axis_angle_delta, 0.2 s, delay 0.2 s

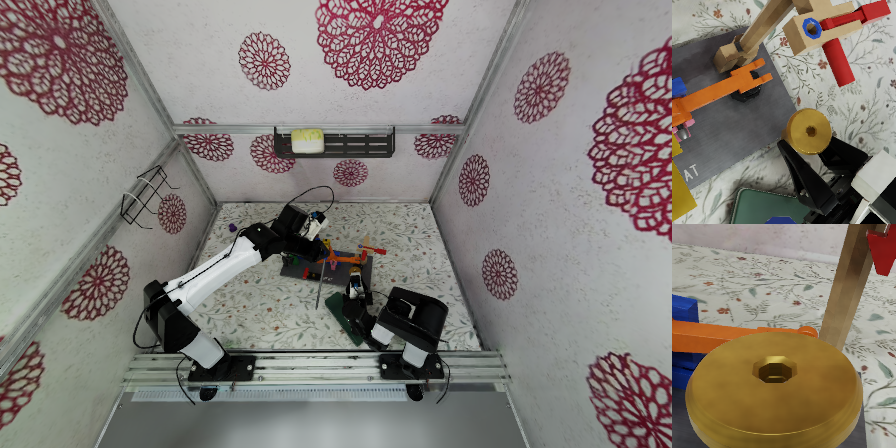R 270 -140 86, 98 -2 -18, 1 -99 13, 28. L 288 -28 248, 22 -65 -73, -60 -68 43, 15. Camera -118 -61 887, 64 -1 -77, -1 -100 0

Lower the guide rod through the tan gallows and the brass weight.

right position: 2.6 0.0 3.1; rotation: 0.72 -0.60 -0.34 9.3; gripper: 0.0
left position: 0.8 -1.3 0.2; rotation: -0.97 -0.15 -0.17 2.9; gripper: 0.0
